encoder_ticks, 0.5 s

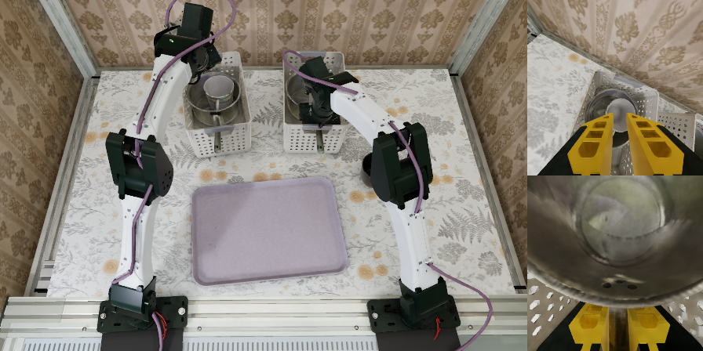R joints 19 135 117 -55 4 19, 492 -107 59, 30 5 -95, 7 -100 -3, 11. L joints -18 134 140 -56 -14 -40, 583 194 210, 66 8 -75, 41 -87 27, 16. Camera -161 28 956, 48 0 -88, 0 -100 0
2268,3583,3381,1427,2092,2261,11,1844,3568,3637,1413,1890,1590,16

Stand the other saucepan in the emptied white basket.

2268,3582,3375,1404,2092,2261,0,1844,3568,3637,1413,1890,1590,16
